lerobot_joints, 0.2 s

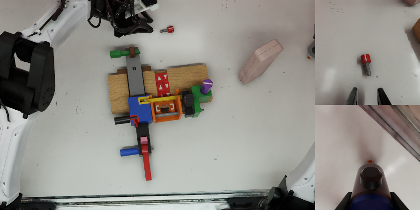R joints -22 133 120 -78 -1 26, 415 -476 80, -1 1 -100, -76 -65 0, 50. L joints -21 149 124 -40 48 57, 488 -21 39, -1 -80 -60, -100 0 1, 25. Camera 0 0 854, 31 -5 -95, -3 -100 4
{"right_j1.pos": -22.5, "right_j2.pos": 132.9, "right_j3.pos": 120.3, "right_j4.pos": -78.4, "right_j5.pos": -0.8, "right_j6.pos": 26.4, "right_grip.pos": 54, "left_j1.pos": -21.5, "left_j2.pos": 148.9, "left_j3.pos": 123.8, "left_j4.pos": -40.0, "left_j5.pos": 48.2, "left_j6.pos": 57.4, "left_grip.pos": 27}

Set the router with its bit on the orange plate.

{"right_j1.pos": -22.5, "right_j2.pos": 132.9, "right_j3.pos": 120.3, "right_j4.pos": -78.4, "right_j5.pos": -0.8, "right_j6.pos": 26.4, "right_grip.pos": 7, "left_j1.pos": -23.3, "left_j2.pos": 151.0, "left_j3.pos": 124.5, "left_j4.pos": -36.0, "left_j5.pos": 46.9, "left_j6.pos": 54.1, "left_grip.pos": 27}
